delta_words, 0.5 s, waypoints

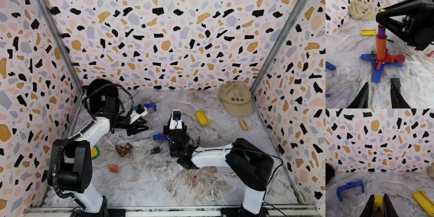R 68 662 525, -3 -1 100, 100 0 3, 13. L -66 701 497, 84 48 24, 28 -3 -96, 32. Camera 867, 2 76 65, 100 -3 0

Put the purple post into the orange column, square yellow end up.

R left 1 down 10 near 1 tipaway 0 close 13 L tipaway 0 open 1
